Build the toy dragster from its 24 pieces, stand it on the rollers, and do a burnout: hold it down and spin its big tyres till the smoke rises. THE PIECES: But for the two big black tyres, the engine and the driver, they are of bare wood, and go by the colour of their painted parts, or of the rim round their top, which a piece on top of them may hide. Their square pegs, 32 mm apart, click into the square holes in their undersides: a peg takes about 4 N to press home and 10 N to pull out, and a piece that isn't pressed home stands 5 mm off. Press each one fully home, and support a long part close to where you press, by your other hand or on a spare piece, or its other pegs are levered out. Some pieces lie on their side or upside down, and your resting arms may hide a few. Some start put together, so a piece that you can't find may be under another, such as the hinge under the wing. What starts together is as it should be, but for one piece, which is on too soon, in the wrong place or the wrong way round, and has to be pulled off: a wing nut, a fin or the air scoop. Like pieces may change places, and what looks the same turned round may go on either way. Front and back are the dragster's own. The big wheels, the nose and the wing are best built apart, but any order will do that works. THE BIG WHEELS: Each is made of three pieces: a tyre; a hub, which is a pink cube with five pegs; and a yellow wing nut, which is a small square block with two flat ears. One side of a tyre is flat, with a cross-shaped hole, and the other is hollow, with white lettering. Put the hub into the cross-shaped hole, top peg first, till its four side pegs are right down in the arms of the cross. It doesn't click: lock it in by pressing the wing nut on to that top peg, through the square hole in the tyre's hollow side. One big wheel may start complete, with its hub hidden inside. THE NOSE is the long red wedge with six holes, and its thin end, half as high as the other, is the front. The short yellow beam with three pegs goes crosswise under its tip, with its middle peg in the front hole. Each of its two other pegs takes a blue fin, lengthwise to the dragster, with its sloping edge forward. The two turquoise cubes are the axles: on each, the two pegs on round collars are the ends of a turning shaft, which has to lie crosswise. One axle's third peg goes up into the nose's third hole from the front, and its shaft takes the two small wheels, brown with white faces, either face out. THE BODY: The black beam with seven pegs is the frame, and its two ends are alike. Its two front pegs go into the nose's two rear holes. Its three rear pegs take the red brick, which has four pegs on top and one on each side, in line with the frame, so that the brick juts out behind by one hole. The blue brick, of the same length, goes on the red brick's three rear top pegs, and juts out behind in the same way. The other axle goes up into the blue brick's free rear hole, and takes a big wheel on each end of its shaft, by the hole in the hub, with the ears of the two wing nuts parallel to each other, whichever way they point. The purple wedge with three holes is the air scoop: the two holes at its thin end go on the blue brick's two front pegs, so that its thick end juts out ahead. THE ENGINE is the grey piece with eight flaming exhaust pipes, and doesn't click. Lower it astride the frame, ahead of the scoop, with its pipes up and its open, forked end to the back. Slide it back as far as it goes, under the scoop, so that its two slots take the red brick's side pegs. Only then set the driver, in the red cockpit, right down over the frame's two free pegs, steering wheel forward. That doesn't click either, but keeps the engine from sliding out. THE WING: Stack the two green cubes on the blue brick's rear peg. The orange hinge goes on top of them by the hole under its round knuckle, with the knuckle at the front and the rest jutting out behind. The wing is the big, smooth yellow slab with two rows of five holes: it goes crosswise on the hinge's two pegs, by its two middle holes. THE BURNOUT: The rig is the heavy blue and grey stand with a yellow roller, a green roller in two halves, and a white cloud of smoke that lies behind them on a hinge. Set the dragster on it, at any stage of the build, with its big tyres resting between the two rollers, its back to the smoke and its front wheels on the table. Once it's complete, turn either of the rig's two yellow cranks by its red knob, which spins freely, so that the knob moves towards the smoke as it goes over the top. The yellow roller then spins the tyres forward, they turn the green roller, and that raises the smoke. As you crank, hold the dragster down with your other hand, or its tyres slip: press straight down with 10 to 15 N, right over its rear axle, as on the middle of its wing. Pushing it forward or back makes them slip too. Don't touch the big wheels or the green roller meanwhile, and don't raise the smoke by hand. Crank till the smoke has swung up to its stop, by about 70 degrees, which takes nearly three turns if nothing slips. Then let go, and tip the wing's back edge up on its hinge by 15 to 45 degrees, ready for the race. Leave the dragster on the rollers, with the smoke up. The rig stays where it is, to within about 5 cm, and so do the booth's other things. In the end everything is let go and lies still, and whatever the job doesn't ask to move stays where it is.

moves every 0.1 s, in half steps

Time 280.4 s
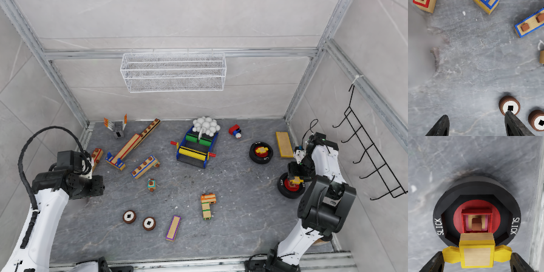C552 R604708350501600501600499491063 L403687328494594533598500520055

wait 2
R500504500
R500510500
R502514502
R502514506
R504514510
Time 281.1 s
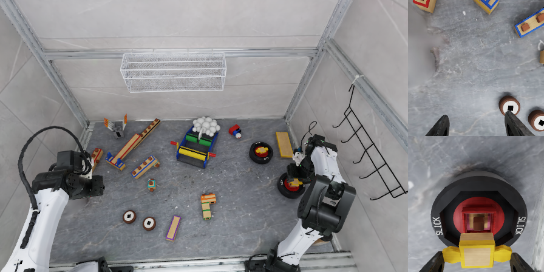C552 R603710348500600499600499491063 L403687328494594533598500520055

R504514510
R506514510
R506514510
R504514510
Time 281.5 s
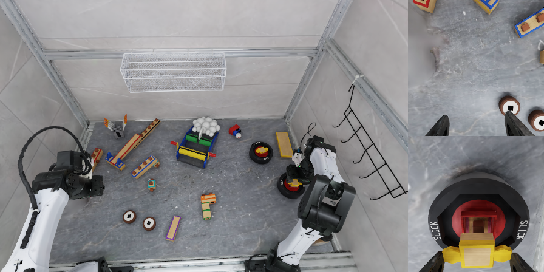C552 R603712348501600500600499491063 L403687328494594533598500520055

R504514510
R504512508
R504508508
R504506508
